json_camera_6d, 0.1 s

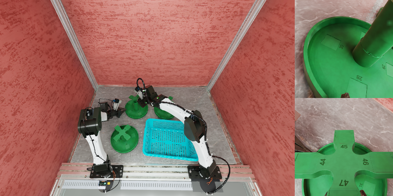R -64 17 914, -59 2 81, 65 -59 48, 32. L -192 99 1008, 75 -18 63, 66 31 -69, 1. Camera 878, 0 -63 -77
{"right": {"position": [-0.064, 0.017, 0.914], "rotation": [-0.484, -0.808, -0.335, 0.650, -0.588, 0.481], "gripper": 0.032}, "left": {"position": [-0.192, 0.099, 1.008], "rotation": [0.070, -0.934, -0.349, 0.656, 0.307, -0.690], "gripper": 0.001}}

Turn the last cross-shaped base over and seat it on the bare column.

{"right": {"position": [-0.063, 0.016, 0.913], "rotation": [-0.481, -0.809, -0.339, 0.647, -0.588, 0.485], "gripper": 0.000}, "left": {"position": [-0.192, 0.112, 1.015], "rotation": [0.064, -0.953, -0.296, 0.661, 0.263, -0.703], "gripper": 0.000}}
